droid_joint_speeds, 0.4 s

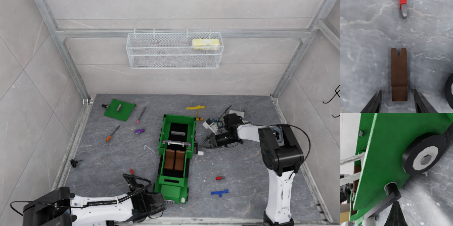R joints 11 123 72 -22 -60 -3, 375 -83 50, -2 88 -48, 38 -44 -82, 0. L joints -69 70 23 -44 -28 -91, 126 200 19, 43 17 -89, 36 -93 0, 48. Camera -111 65 899, 63 0 -78, 0 -100 0

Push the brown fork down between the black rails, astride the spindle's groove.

[0.00, 0.00, 0.00, 0.00, 0.00, 0.00, 1.00, 0.00, 0.01, -0.01, 0.02, 0.00, 0.01, 0.49]
